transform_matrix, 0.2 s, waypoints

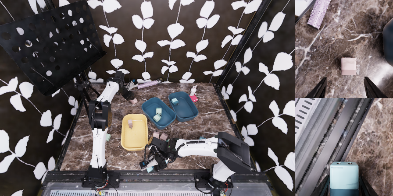R 66 31 21, -22 43 -88, 90 44 -1, 50. L 541 185 84, 32 -37 -87, -77 -63 -2, 64. Camera -129 59 867, 64 0 -77, 0 -100 1
right matrix: -0.380 0.898 -0.220 0.066 0.790 0.439 0.427 0.031 0.480 -0.011 -0.877 0.021; gripper: 0.050
left matrix: 0.547 -0.774 0.319 0.541 -0.680 -0.633 -0.370 0.185 0.488 -0.015 -0.873 0.084; gripper: 0.064

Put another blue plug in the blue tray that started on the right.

right matrix: -0.380 0.898 -0.221 0.066 0.790 0.440 0.428 0.031 0.481 -0.012 -0.876 0.021
left matrix: 0.547 -0.785 0.290 0.538 -0.685 -0.620 -0.384 0.180 0.481 0.011 -0.876 0.072
